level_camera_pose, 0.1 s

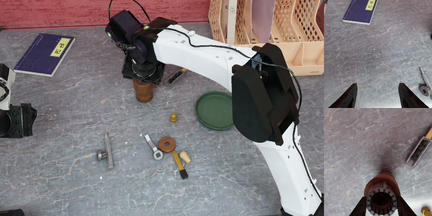R -52 608 527, -8 89 45, 97 17 -15, 42. L -324 550 357, 2 73 69, 100 -1 -3, 61. Camera 714, 0 83 56, 100 0 0
R487652382492589545597517485042 L419637339502573569600499497061

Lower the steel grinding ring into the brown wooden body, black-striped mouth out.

R487654382499591541598508484000 L419637339502573569600499497060
